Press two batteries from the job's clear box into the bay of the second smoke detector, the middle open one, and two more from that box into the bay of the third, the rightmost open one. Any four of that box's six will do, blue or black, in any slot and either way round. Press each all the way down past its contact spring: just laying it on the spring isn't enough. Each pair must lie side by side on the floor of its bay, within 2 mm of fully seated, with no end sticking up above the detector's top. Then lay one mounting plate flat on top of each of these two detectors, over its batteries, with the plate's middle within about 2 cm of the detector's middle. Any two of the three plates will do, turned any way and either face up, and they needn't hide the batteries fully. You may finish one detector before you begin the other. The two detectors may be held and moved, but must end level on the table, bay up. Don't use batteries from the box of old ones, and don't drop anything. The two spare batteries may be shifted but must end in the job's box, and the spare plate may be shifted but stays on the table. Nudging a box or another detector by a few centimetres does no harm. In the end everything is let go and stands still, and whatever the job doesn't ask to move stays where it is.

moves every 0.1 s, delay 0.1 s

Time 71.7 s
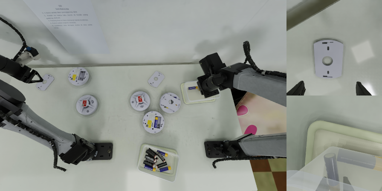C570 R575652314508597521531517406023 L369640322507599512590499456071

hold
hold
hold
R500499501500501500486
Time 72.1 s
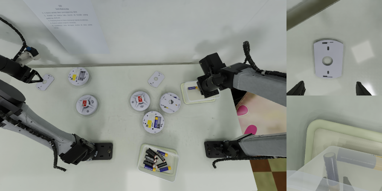C570 R575653314508598520531517406023 L369640322507599512590499456071

R500499501500501500486
R500498501501501500492
R500497501
R500476501
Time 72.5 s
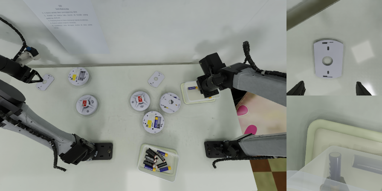C570 R574653314508598521531517406013 L369640322507599512590499456071

R500454501
R497434500501499500505
R495424495501497500500
R487444478496492499500
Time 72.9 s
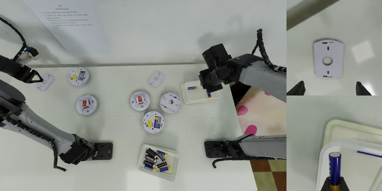C570 R573643316507597522531519407013 L369640322507599512590499456071

R479467464492486498500
R479487461491485497500
R476493462492484498500
R474492466494483500500
